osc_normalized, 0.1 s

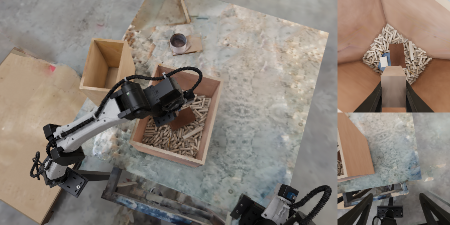R 271 -341 316, 48 0 -88, -1 -100 0, 94. L 409 15 230, 32 -23 -92, -63 -78 -3, 36. Camera 219 -90 942, 25 14 -96, 50 -87 0

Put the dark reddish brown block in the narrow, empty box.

[0.000, 0.000, 0.000, 0.000, 0.000, 0.000, -1.00, 0.003, 0.009, 0.019, -0.013, -0.006, 0.010, 1.00]
